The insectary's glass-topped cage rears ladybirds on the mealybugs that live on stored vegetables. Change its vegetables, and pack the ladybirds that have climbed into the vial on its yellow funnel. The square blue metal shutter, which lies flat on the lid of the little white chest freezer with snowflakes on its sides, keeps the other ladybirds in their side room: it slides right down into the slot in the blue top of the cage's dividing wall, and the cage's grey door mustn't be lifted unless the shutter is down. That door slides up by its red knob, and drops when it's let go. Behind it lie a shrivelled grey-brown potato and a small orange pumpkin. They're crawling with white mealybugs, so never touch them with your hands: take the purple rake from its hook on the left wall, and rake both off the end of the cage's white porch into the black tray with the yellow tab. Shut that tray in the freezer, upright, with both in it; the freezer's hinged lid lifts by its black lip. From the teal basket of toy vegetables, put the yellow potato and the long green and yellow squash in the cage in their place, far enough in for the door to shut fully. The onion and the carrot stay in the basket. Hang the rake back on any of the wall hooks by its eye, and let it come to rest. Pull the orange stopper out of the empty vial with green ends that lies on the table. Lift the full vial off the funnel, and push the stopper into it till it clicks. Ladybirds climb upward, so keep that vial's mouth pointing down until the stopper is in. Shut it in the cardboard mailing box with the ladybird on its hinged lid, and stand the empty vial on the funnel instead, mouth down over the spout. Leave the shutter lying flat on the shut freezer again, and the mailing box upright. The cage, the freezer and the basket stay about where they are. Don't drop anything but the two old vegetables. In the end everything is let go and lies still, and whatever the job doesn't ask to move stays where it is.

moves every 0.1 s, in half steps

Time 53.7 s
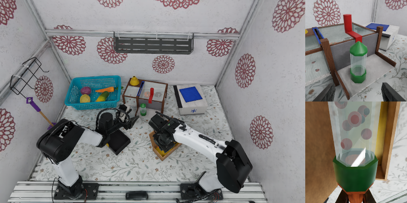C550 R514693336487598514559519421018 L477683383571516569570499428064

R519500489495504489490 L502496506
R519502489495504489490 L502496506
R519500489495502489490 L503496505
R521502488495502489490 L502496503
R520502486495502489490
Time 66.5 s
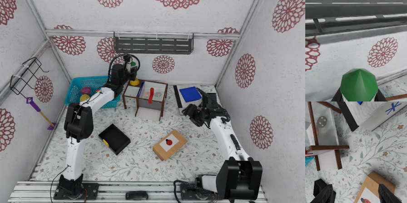C550 R550671373467577554576556467064 L474648447536513592593500463032

R516480567512488479500 L504528509
R516482572512486479500 L504528509
R519478589514484478500 L504526509
R515486570512488482500 L504528509
R517492569511488480500 L504528509
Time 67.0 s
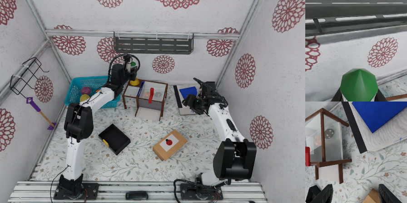C550 R552667387469577556584550477064 L474648447536513592593500463032

R516492574512486479500 L504528509
R519490592515484477500 L504528509
R517496573512488479500 L504528509
R519500572512488479500 L504528509
R519500579514486478500 L503530508
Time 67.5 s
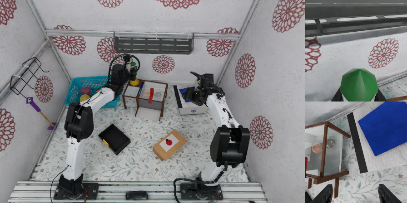C550 R554665401472576559590542489064 L474649448536513593593500464032

R521500595514484475500 L502526506
R519506575511488480500 L501516504
R519512572511488478500 L502510503
R520516574511486478500 L502512503
R522518590514484475500 L502512503
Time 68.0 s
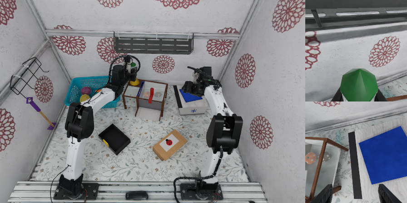C550 R556666417474575561595532501064 L474650448535513593593500464032

R519520572511488480500 L501512504
R520526569509488479500 L502512503
R520524574513486476500 L502512503
R523526589516484474500 L502512503
R520528567509488479500 L501512504
